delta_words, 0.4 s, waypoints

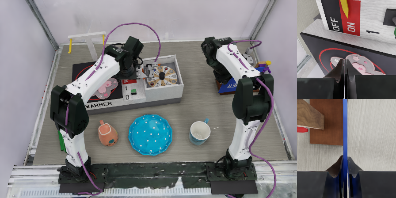R 326 803 566, 65 76 9, 15 0 -99, 3. L -145 768 583, -2 91 41, 2 41 -91, 0. Camera 938, -3 86 51, 100 3 0

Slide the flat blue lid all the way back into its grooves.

R right 2 up 7 near 33 ccw 1 close 3
